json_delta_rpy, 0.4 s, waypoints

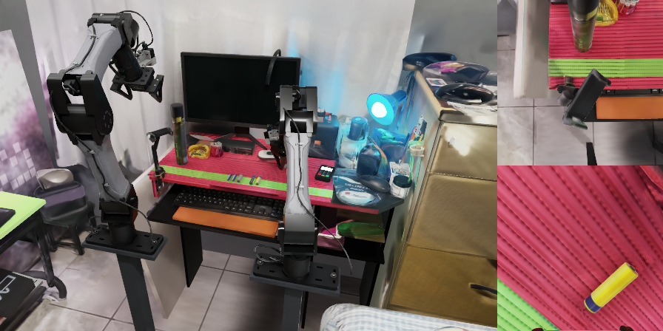R 458 -133 56, 4 1 -100, 76 -65 3, 46. L 274 271 327, 50 0 -86, 0 -100 -1, 91. Camera -626 -267 669, 84 21 -50, 24 -97 0

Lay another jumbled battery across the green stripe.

{"right": {"position": {"x": -23.7, "y": 55.6, "z": 18.9}, "rotation": {"roll": 4.9, "pitch": 4.1, "yaw": -53.8}, "grip": 0.39}, "left": {"position": {"x": 0.0, "y": -0.1, "z": 0.0}, "grip": 1.00}}
